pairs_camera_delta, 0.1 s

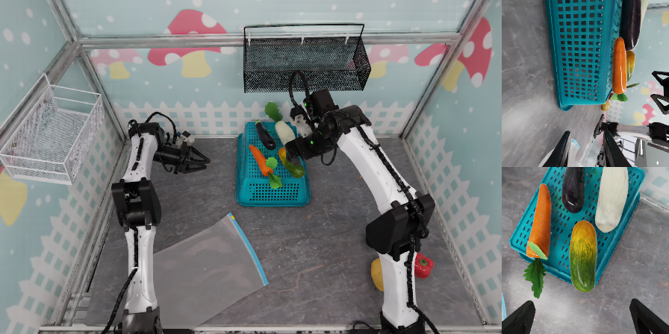R 153 -43 879, -21 24 95, 88 -37 29, 92. L -154 -10 987, 91 23 35, 42 -58 -70, 31. Camera 887, 0 -63 -78

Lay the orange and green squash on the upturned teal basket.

R: position x=-1 y=-1 z=+0 rotation rx=+0.1 ry=-0.1 rz=+0.0 grip=+1 | L: position x=+0 y=+0 z=+0 grip=+1
